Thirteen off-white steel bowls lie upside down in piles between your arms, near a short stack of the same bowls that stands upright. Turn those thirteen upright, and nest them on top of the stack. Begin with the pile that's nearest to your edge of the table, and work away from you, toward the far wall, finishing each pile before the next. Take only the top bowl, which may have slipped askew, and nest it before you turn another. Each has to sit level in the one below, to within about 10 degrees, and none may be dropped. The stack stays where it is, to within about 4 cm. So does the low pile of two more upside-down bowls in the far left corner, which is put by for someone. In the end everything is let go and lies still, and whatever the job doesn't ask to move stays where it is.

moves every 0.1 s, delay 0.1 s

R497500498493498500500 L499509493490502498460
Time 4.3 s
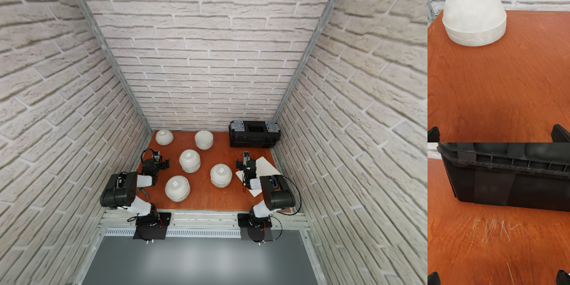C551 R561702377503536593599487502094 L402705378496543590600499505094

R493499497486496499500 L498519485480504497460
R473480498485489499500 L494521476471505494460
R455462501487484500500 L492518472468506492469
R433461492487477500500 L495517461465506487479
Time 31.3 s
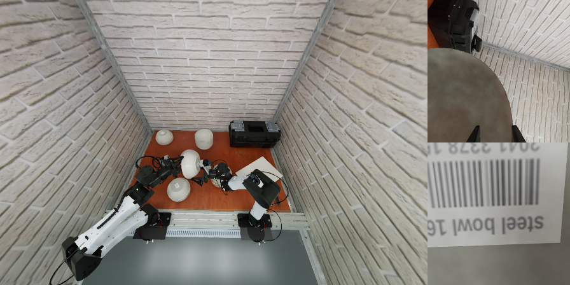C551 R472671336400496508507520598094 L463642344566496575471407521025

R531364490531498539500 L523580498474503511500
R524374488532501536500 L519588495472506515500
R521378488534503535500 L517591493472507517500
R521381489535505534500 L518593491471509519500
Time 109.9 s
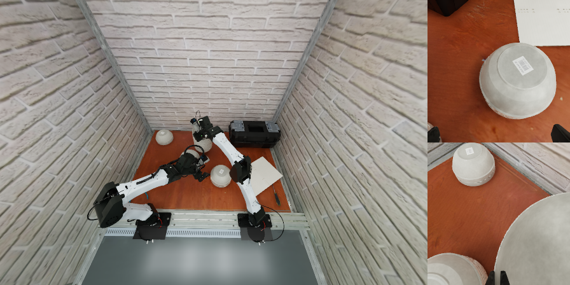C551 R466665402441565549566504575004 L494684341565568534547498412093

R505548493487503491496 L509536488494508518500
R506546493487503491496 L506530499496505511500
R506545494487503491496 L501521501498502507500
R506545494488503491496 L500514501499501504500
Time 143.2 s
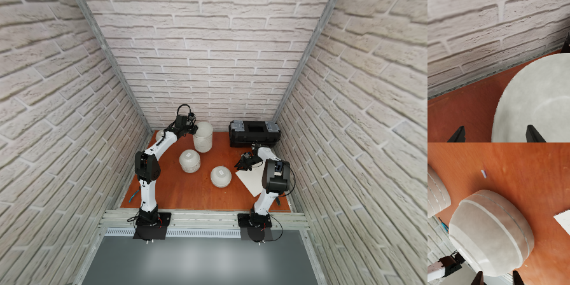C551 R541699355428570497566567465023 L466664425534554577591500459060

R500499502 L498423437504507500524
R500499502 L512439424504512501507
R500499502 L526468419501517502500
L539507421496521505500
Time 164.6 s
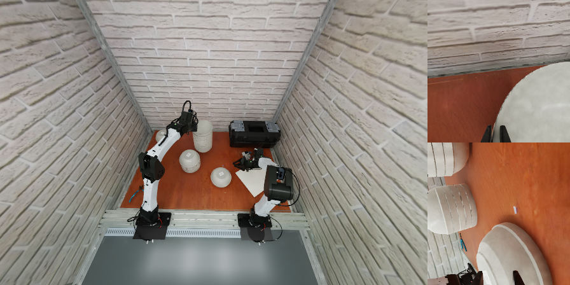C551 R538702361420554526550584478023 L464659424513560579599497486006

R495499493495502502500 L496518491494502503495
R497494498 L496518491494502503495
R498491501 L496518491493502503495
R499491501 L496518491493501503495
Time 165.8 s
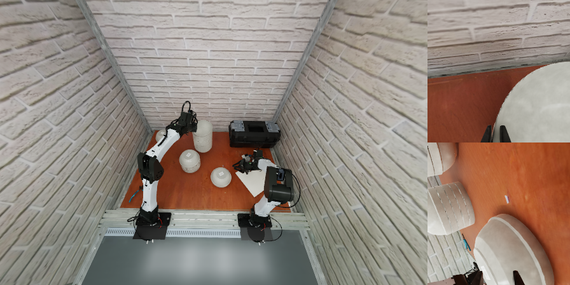C551 R538702359420555525548583473023 L464659424514559579599496485006

L498514494494500503495
L498514494495500503495
L498513494495500503495
L498514494495500503495
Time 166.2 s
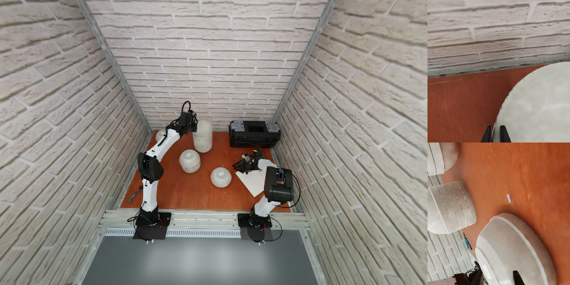C551 R537702359419554525548584473023 L464660424514559579599496485006

L497503492495500502540
L495492489495500502540
L495471480497500501540
L499443478503501499540
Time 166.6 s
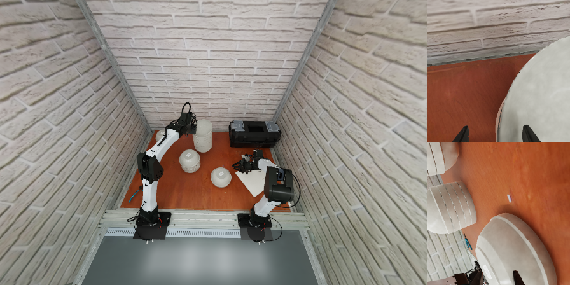C551 R537702359419554525548584473023 L461663419511568572599499486051

L511431461507506498540
L522424446510510497523
L539438434511517496507
L552457432510523496500
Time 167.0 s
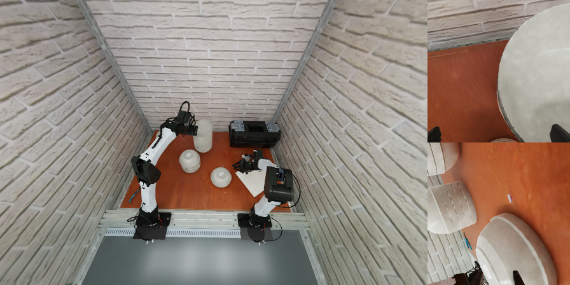C551 R537702359419554525548584473023 L463653403514572568598501479093

L555487438507525497500
L555504447506525497500
L553513451506525496500
L552511452507525494500
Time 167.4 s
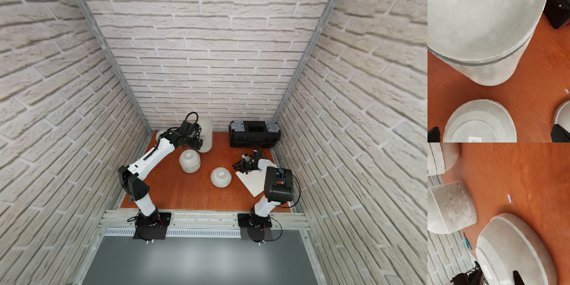C551 R537702359419554525548584473023 L475664377525580554589504454093

L550508454509525492500
L549507456510524490500
L546512457509524489500
L546516458509523489500
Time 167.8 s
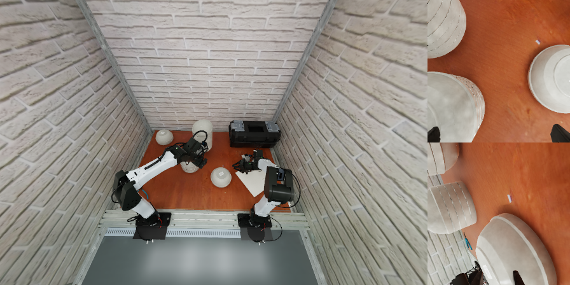C551 R537702359419554525548584473023 L483681355533585540574503433093

L545519462508521489500
L545521465508520488500
L544515478508516487500
L543509488508512487500
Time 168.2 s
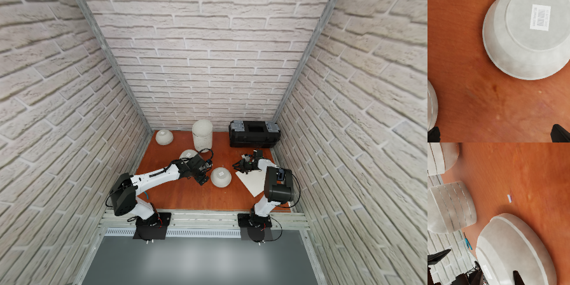C551 R537702359419554525548584473023 L487700337536589526558500418093

L543499501509507487500
R500500501 L541500506508505489500
L535495509507503489500
L530488511507501489500
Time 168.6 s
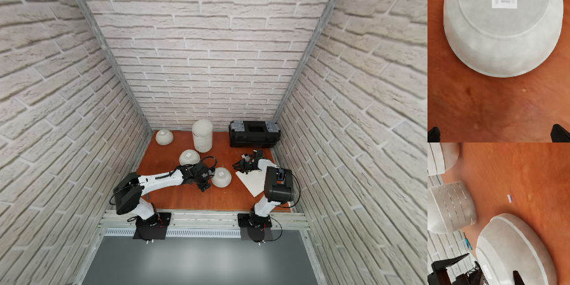C551 R537702359419554525548584473023 L491706333538589524553500415093

L528481513508501488500
L527480512507501488500
L527480512507501489500
L526481511507501489500
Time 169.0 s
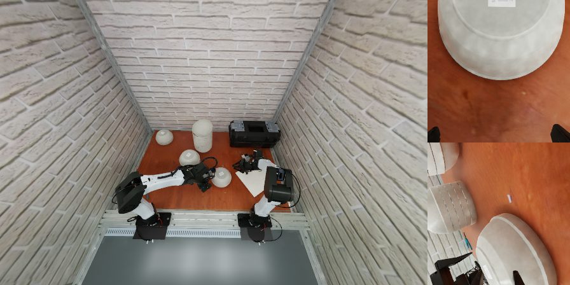C551 R537702359419554525548584473023 L492706334539589524553500415093

L525481511507501489500
L522482511506500490500
L517485510505500492500
L513488508503500494500
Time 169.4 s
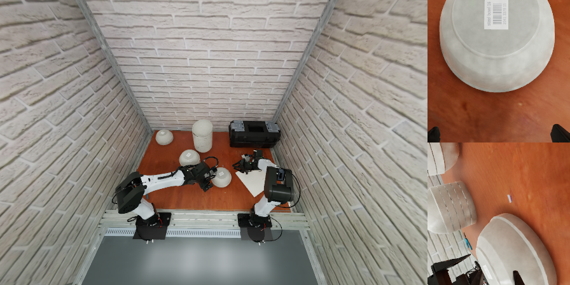C551 R537702359419554525548584473023 L497703335545585528552501414093

L507494504502500497500
L503498501
hold
L498501499
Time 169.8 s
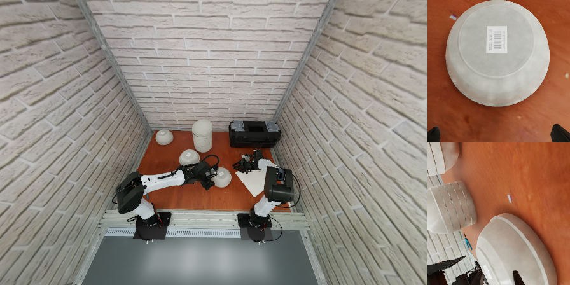C551 R537702359419554525548584473023 L499701336548583529551501414093

L498501500
L498501500
L498501500
L498501500
L498501500
L498501500
L498501500
L498501500
L498501500
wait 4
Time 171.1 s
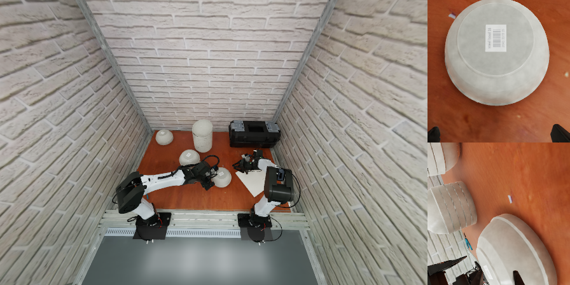C551 R537702359419554525548584474023 L499701336547583529552500414093

R503515502503500499482 L504511503501500497500
R507529505506500499482 L508522506503500495500
R503539503504500499492 L508535505502500496500
R498543497500500500500 L505543502501500499500
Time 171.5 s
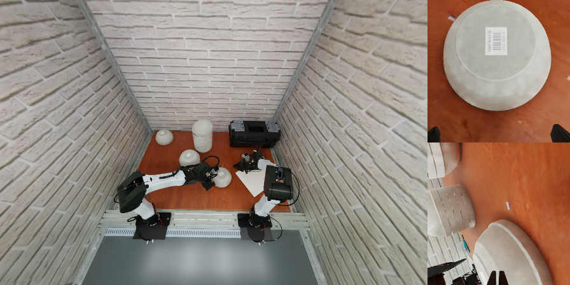C551 R538707361420553527548584476002 L500707337548582530552500414093

R493532497 L504534502500500499500
R493523499500501500500 L504524502501500499500
R491516496 L505515504501500499500
R490514493 L505513504500500500500
